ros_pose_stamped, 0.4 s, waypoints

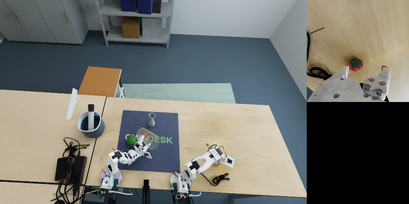R 109 -378 63, 6 -21 -98, 92 -38 14, 54. L 181 -6 73, 66 -75 -5, -42 -32 -85, 71. Camera -138 -23 971, 55 0 -83, 5 -100 3
right_pose: {position: {x: 0.1091, y: -0.3780, z: 0.0626}, orientation: {x: 0.829, y: 0.549, z: -0.034, w: 0.105}}
right_gripper: {position: 0.0544}
left_pose: {position: {x: 0.1808, y: -0.0056, z: 0.0728}, orientation: {x: -0.429, y: 0.582, z: -0.689, w: 0.056}}
left_gripper: {position: 0.0707}

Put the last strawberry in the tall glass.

right_pose: {position: {x: 0.0890, y: -0.3931, z: 0.0557}, orientation: {x: 0.834, y: 0.543, z: -0.039, w: 0.084}}
right_gripper: {position: 0.0554}
left_pose: {position: {x: 0.1806, y: -0.0058, z: 0.0729}, orientation: {x: -0.429, y: 0.582, z: -0.688, w: 0.056}}
left_gripper: {position: 0.0296}
